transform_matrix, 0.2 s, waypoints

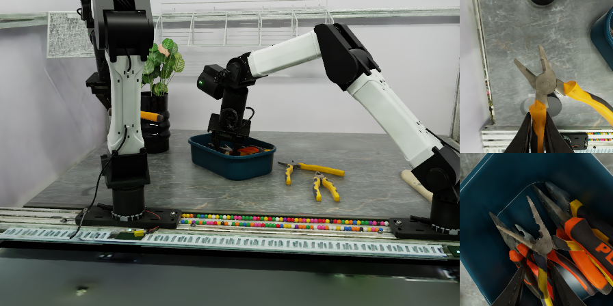R 323 145 53, 40 18 -90, 5 -98 -18, 35. L 234 396 168, 24 1 -97, -1 -100 -1, 18. Camera -854 29 394, 96 8 -28, 9 -100 0
right matrix: 0.916 0.046 0.399 0.323 -0.029 -0.983 0.181 0.145 0.401 -0.177 -0.899 0.053; gripper: 0.035
left matrix: 0.971 -0.008 0.238 0.234 -0.010 -1.000 0.009 0.396 0.237 -0.012 -0.971 0.168; gripper: 0.018

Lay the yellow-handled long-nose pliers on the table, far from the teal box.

right matrix: 0.915 0.030 0.402 0.325 -0.038 -0.987 0.158 0.139 0.401 -0.160 -0.902 0.041; gripper: 0.034
left matrix: 0.971 -0.008 0.238 0.234 -0.010 -1.000 0.008 0.396 0.238 -0.010 -0.971 0.168; gripper: 0.000
